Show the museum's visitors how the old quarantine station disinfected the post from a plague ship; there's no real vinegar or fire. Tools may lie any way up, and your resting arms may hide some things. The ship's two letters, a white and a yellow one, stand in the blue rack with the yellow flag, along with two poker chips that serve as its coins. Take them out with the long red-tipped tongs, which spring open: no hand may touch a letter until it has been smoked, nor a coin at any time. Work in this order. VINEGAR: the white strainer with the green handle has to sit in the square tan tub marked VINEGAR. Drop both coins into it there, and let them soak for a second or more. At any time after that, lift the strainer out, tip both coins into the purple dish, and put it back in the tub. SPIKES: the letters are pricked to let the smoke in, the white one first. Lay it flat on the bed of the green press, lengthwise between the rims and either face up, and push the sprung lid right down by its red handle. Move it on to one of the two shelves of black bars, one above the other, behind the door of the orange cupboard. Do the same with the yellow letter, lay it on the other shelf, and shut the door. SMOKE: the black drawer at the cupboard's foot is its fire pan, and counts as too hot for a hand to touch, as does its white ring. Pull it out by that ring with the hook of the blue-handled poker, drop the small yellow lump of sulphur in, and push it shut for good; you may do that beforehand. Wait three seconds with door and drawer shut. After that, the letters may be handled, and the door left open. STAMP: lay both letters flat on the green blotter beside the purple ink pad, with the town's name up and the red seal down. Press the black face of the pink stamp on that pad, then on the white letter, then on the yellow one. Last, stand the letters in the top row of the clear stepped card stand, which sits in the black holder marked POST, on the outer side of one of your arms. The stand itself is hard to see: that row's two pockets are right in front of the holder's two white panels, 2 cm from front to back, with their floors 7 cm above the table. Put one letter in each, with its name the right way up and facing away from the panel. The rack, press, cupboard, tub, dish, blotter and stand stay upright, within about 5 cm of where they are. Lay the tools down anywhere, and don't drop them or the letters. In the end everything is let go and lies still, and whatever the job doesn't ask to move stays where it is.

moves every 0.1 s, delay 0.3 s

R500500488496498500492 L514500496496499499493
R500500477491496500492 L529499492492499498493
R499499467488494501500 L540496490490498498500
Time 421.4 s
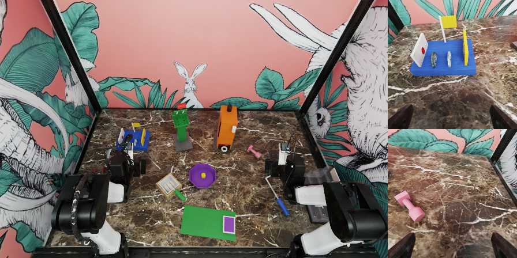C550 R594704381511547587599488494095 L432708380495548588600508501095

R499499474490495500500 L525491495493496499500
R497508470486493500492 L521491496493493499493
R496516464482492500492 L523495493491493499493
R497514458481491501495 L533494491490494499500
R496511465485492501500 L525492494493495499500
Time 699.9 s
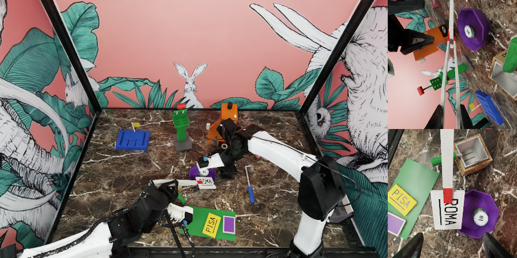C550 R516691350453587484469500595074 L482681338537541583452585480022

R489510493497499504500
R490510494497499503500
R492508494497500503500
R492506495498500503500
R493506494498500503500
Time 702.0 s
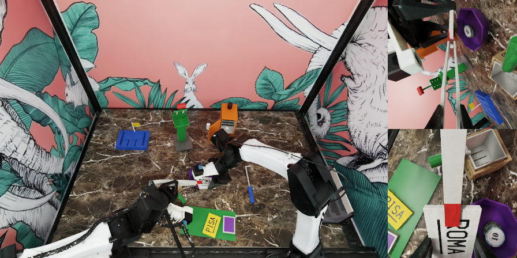C550 R511702347451585480467504594049 L482681338537541583452585480022

R500498499
R500498499
R500498499
R500498499
R500498499
R500498499
R500498499
R500498499
R500498499
R500498499
R500498499
R500498499
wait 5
L500500500500500500514
L500500500500500500509
L500500500500500500505
R501501505
R502503507
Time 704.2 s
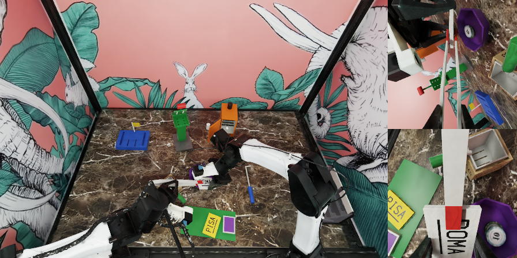C550 R511701346452585479467504594049 L482681338537541583452585480029

R502503506
R501503505
R500502505 L492497496500501501500
R500502504 L485494493499501502500
R500503503 L481494490498502503500
R500503502 L486499490497503504500
R500502502 L486493492498502504500
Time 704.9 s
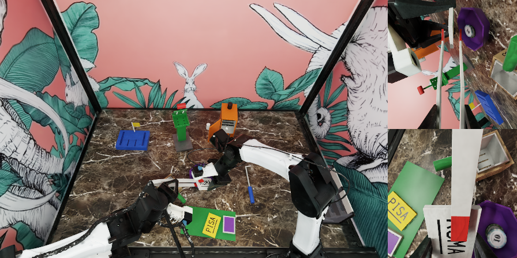C550 R511701346451585479467504594049 L481680338537540584452586480032

R501503501 L484483493499502501500
R501503500 L488483495
R500503500 L495487496
R500503500 L502494495499504501500
R500502500 L503499496498503502500
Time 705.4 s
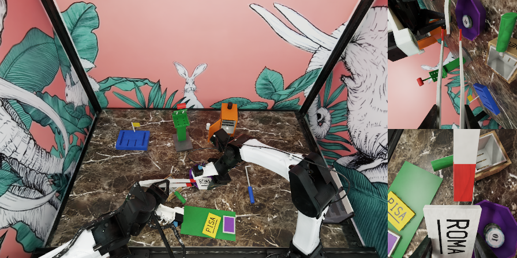C550 R511700346451585480467503594049 L473677336535540585453586480032

L503497497499503501500
L503496497
L503495498
L502496498
L501498499
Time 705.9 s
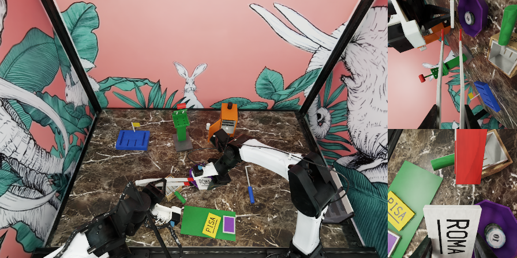C550 R511701346451585480467504594049 L472675336536539584453586480032

hold
hold
hold
hold
L493502507494498496500
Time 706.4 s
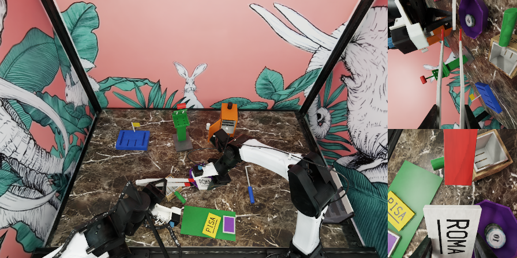C550 R511701346451585479467504594049 L472674335538540584452586481032

L486506514487496492500
L480509519482495488500
L485512516479498486500
R498491493504493497490 L491515511477502484500
R496481485507487494490 L495514510477503482500
R494476480511481492504 L495514510477503481500
R494475475512478491500 L495514510477503480500
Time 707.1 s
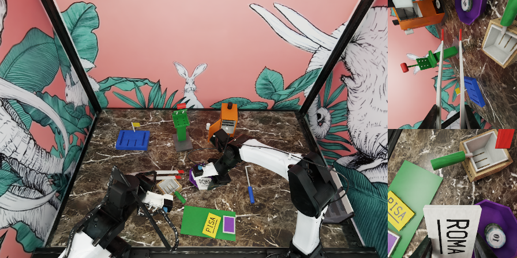C550 R511701346452585480467504594049 L462676343530550581464585461032

R498485474512478489490 L494514510478502480500
R500492475512479489490 L494515510478501481500
R500499475511479489504 L493517510479501481500
R499502477511480489490 L492516510479501482500
R497503479512480489493 L490518510479500482500
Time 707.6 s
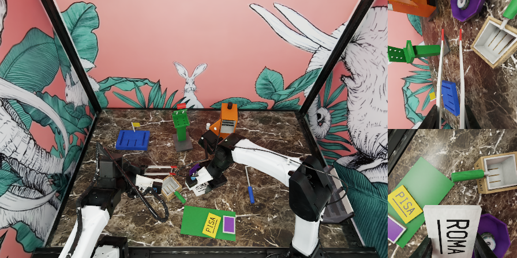C550 R507696339465592480445497584049 L454683351536566566484574435032

R496506480512480489493 L491520509478500481500
R495509481512480489493 L490522508478499481500
R495511482512480489490 L490524507477498481500
R494519482512480490490 L490525507477498481500
R493526482512480490490 L491525506476497480500
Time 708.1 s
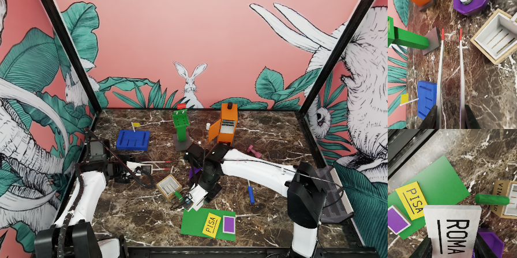C550 R503698328483598487422495563049 L445691360547574549504553416032

R493533484511482492490 L491526505476497480500
R494540485510485492490 L491526504475496479500
R501543491507490494490 L491525503474496479500
R503543497504495496490 L491525502474495479500
R505535501503499497490 L497527497477496481500
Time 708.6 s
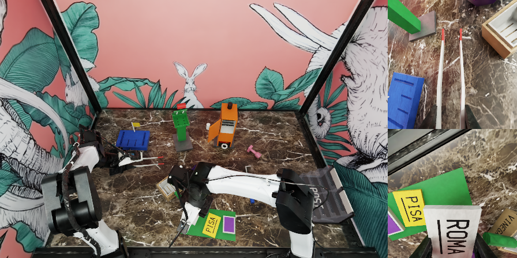C550 R499706319494600496410497543049 L437700368556575535517531406032

R503525502 L503528491480497483500
R504517501 L507526487483498485500
R505512500 L509517487487499487500
R506509499 L509513486490499489500
R506507499 L510511484492499490500
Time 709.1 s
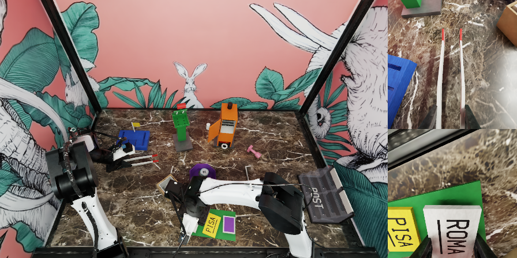C550 R499718318499600499407499537049 L430712375564573523525508404032

R507507498 L511512484493499491500
R508507498 L511514484494499491500
R508507498500501497490 L512515482493499491500
R507505498 L512515481492499491500
R504503499 L512515481492499491500
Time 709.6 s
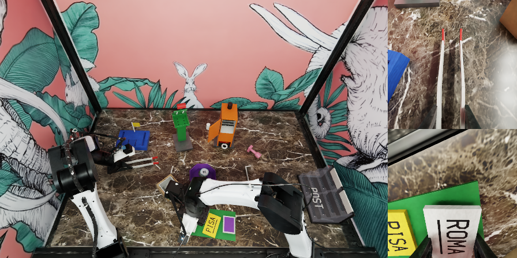C550 R499720318498600500407498537049 L430717375566572521526504403032

R502502499 L512512482493499491500
L511510483493499491500
L510507484494500492500
L510507484493500492500
L510506484493500492500
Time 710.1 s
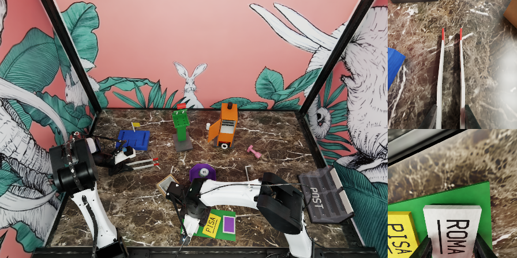C550 R501721318500600500407500537049 L430720375567572521526504404032

L510506484493499492500
L509506484493499493500
L509506484493499493500
L510506483493500493500
L509505483493500493500
